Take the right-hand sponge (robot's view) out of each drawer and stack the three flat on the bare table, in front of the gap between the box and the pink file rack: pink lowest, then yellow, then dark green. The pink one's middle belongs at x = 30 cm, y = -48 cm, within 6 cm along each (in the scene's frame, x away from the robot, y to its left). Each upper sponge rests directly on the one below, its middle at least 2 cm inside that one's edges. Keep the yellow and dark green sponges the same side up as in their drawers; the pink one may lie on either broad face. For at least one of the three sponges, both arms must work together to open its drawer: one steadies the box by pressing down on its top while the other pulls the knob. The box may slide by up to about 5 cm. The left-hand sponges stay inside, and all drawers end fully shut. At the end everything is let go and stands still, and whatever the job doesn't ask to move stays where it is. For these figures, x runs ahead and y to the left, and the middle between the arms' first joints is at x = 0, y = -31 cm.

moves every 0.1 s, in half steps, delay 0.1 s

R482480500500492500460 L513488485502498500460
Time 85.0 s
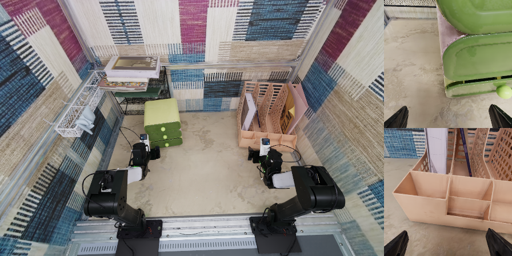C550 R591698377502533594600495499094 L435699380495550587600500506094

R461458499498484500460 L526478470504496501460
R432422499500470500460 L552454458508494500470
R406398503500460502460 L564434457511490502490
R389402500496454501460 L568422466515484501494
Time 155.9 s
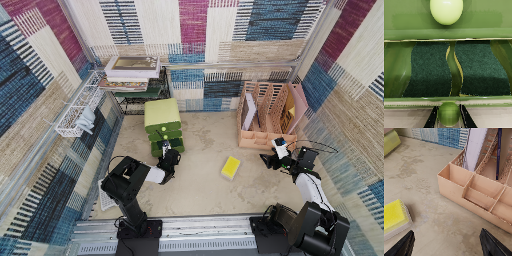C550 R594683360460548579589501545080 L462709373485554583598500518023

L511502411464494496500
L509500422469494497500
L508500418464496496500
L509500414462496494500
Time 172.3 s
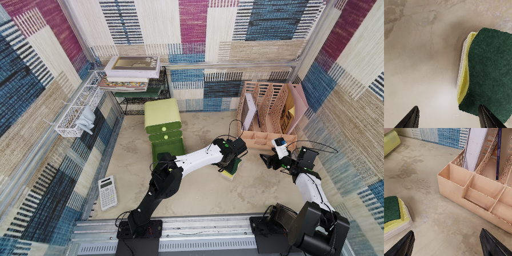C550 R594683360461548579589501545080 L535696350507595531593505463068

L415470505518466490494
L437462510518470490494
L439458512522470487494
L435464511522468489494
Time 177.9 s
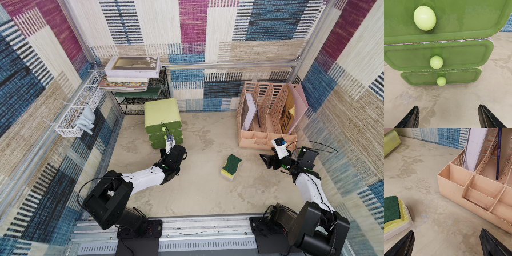C550 R594683360461548579589501545080 L468687372481544588598505519068

L498480498507496494500
L500478500509496494500
L500478500509496494500
L498478500509496494500
L500478500509496494500
L500480500507496494500
L498480500507496494500
L500478500507496494500
L500478500509496494500
L500478500509496494500
L500478500509496494500
L500478500509496494500
L500478500509496494500
L498480500507496494500
L498482500507496494500
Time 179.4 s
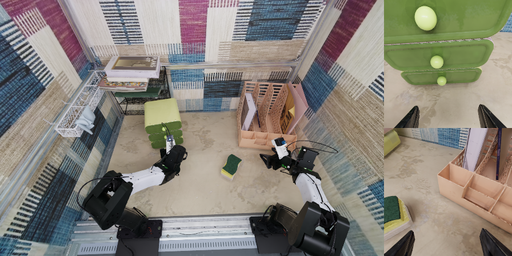C550 R594683360461548579589501545080 L468687371481543588598504519068

L498490500503498497500
L500494500
L500496500
hold
L500496500
L500496500
L500496500
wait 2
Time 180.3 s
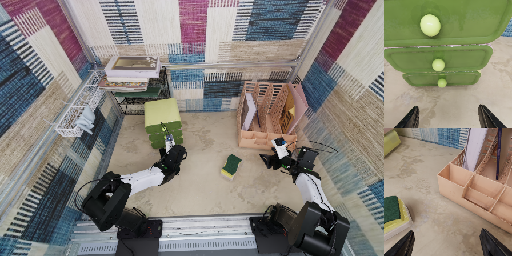C550 R594683360461548579589501545080 L468685371481542589598502520069

hold
hold
hold
hold
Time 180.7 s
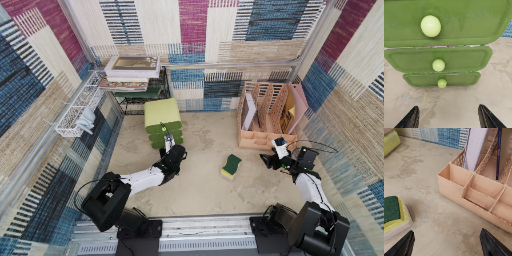C550 R594683360461548579589501545080 L468685371481542589598502520069

hold
hold
hold
hold
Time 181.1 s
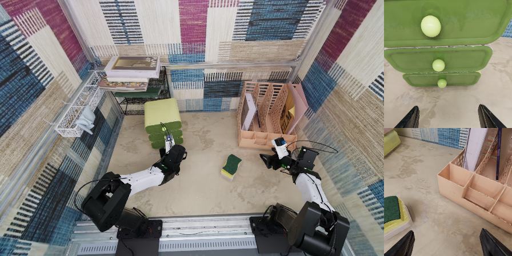C550 R594683360461548579589501545080 L468685371481542589598502520069

done
